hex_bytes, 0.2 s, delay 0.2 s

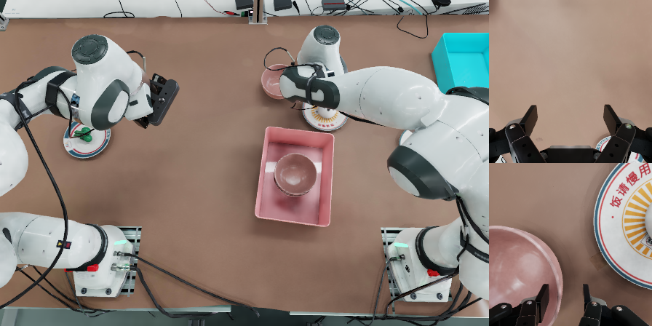R 158 972 600, -11 99 13, 61 17 -77, 40. L -274 793 439, 8 98 17, -45 19 -87, 88. Camera 1046, -2 95 32, 100 2 0

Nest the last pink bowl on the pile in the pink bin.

7FC803803800800800987800800800800800800004
